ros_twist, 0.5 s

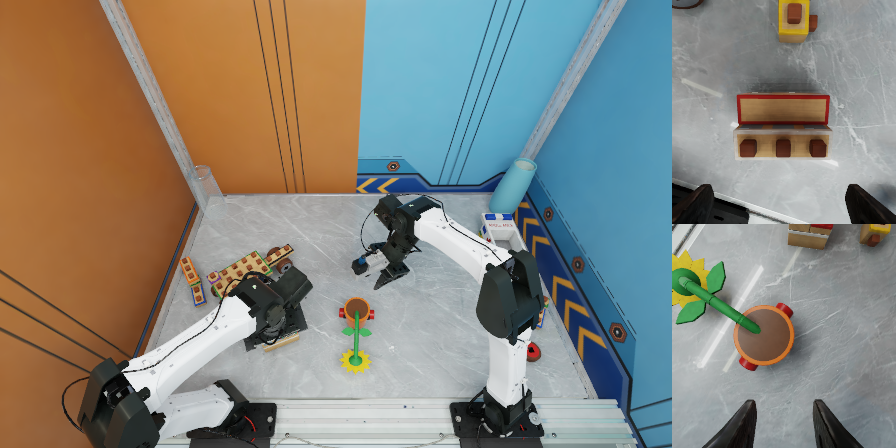R 296 -33 140, -21 43 -88, 86 51 5, 41. L 173 210 115, 22 10 -97, 37 -93 -1, 94. Camera -135 58 871, 65 1 -76, 0 -100 -1

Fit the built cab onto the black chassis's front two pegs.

right_twist: {linear: {x: 0.000, y: 0.000, z: 0.000}, angular: {x: 0.00, y: 0.00, z: 0.00}}
right_gripper: {position: 0.041}
left_twist: {linear: {x: 0.007, y: 0.003, z: -0.034}, angular: {x: 0.00, y: 0.00, z: 0.00}}
left_gripper: {position: 0.094}
